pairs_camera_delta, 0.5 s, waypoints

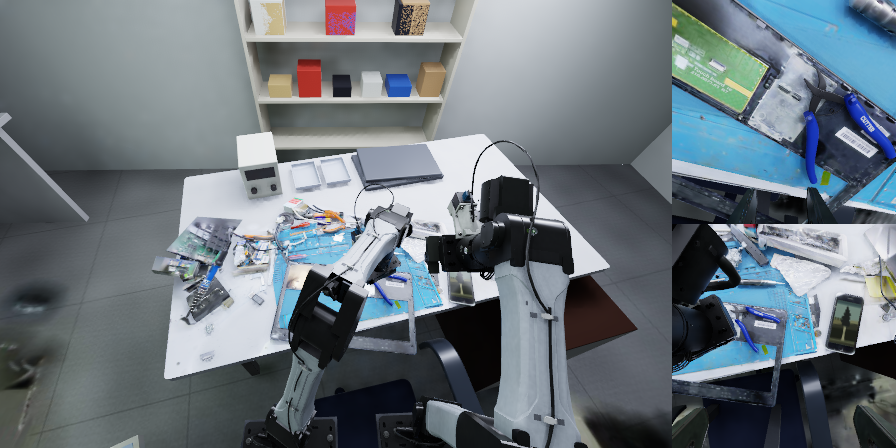R 234 68 602, -4 20 98, 100 -1 5, 92. L 100 147 801, -4 60 80, 88 -35 31, 33. Camera 806, 2 -63 -78

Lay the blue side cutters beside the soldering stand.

L: position x=+25 y=+8 z=+21 rotation rx=-0.9 ry=-0.2 rz=-2.8 grip=-1
